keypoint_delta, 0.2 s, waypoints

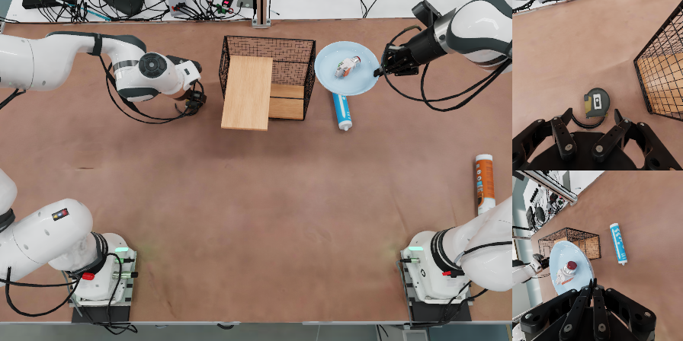R 334 716 555, -53 84 10, 83 54 -15, 4. L -263 985 654, 7 94 33, 96 3 -26, 89. Camera 1038, -1 94 35, 100 1 0

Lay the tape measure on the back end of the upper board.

R500500500503502499496498500 L510529516506497501505503498
